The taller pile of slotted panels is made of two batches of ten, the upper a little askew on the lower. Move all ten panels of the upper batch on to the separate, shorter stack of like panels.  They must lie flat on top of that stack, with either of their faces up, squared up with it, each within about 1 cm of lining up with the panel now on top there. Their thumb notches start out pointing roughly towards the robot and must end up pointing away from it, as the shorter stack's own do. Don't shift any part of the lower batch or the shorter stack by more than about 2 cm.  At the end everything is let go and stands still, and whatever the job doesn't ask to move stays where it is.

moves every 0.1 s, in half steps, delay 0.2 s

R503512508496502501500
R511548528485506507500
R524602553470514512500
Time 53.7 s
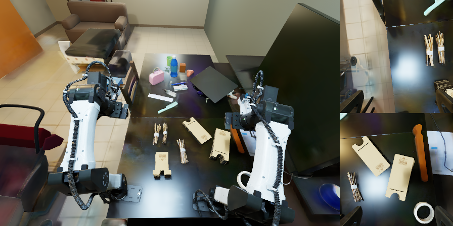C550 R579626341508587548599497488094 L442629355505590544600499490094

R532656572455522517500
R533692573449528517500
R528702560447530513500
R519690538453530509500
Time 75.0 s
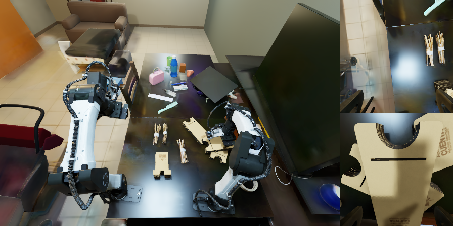C550 R582679349501600499487501599093 L442629355505590544600499490094

R496504501
R494506500
R492508501
R490510501
R494514500
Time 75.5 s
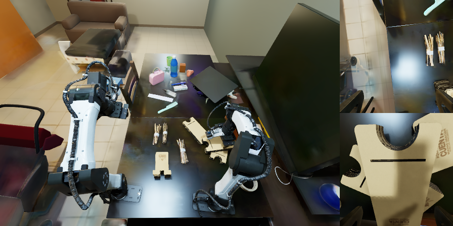C550 R581679349500600499486501599093 L442629355505590544600499490094

R496520499
R499520498
R497522499
R498520501
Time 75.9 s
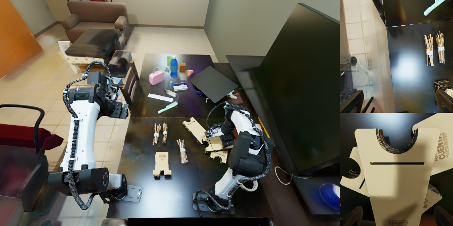C550 R581679349500600499486501599093 L442629355505590544600499490094

R499518503
R499516504
R502516506
R500516506
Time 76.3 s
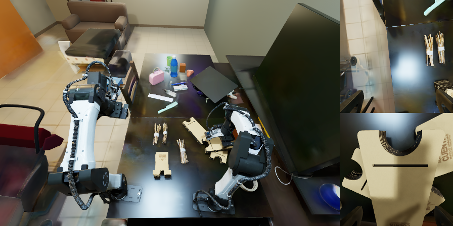C550 R580680348500600498486502599093 L442629355505590544600499490094

R499512504
R501508504
R501506504
hold
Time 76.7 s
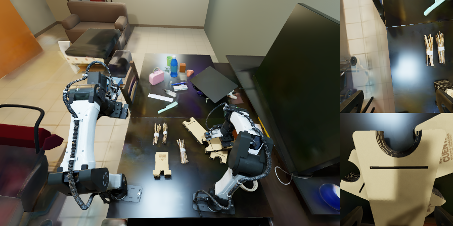C550 R580682349500600499487501599093 L442629355505590544600499490094

hold
hold
R501502496
hold
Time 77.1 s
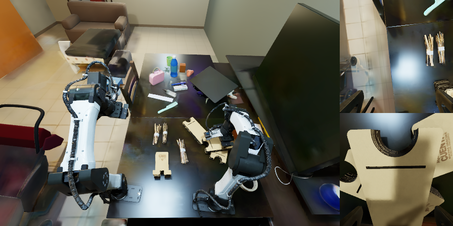C550 R580682349500600500487500599093 L442629355505590544600499490094

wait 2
R499502498
R500504500
R499506498
R500506500
R500508500
R501508502
R501506502
R501506502
R501504504
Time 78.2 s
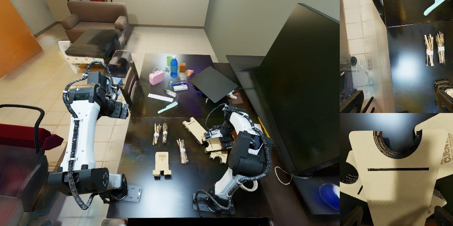C550 R580683349500600499487501599093 L442629355505590544600499490094

R501504504
R501502504
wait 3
R501504502
R501504502
R501504502
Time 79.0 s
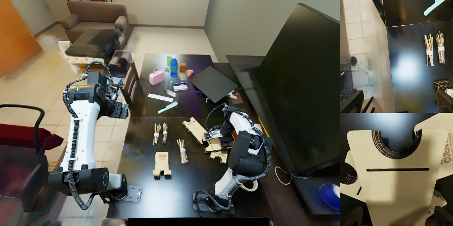C550 R580683349500600499487501599093 L442629355505590544600499490094

R500504500
R499506498
R499506498
R501506497
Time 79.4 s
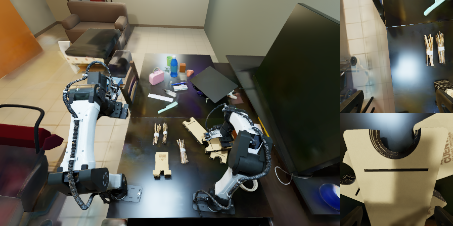C550 R580683349500600499487501599093 L442629355505590544600499490094

R499504498
R499504498
R501502496
R499502496
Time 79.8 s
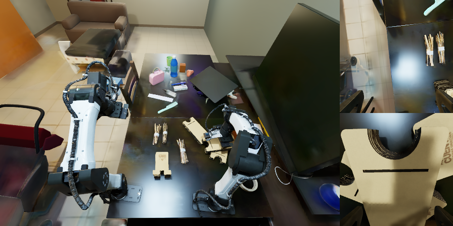C550 R581684349500600500487500599093 L442629355505590544600499490094

R499502496
hold
hold
hold
R500500500
